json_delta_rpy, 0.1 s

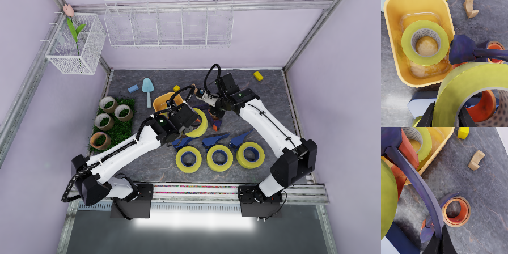R 379 -76 170, 36 34 -87, 88 -43 20, 3. L 285 62 177, 51 -7 -86, 25 -94 22, 28. Camera 0 0 851, 38 3 -93, 2 -100 -3

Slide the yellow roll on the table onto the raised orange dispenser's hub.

{"right": {"position": {"x": -0.3, "y": 0.8, "z": 1.0}, "rotation": {"roll": 0.8, "pitch": 0.3, "yaw": -0.3}, "grip": 0.00}, "left": {"rotation": {"roll": -0.2, "pitch": 0.0, "yaw": -0.1}, "grip": 0.00}}
